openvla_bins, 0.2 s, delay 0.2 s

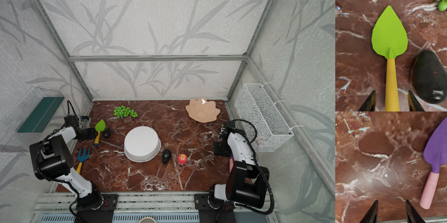R 296 247 837, 0 60 80, 99 12 -10, 38. L -485 151 955, 9 17 98, 98 -20 -6, 44. Camera 886, 0 -64 -76

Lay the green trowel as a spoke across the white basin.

137 132 129 129 136 123 89 128 128 128 128 128 128 118
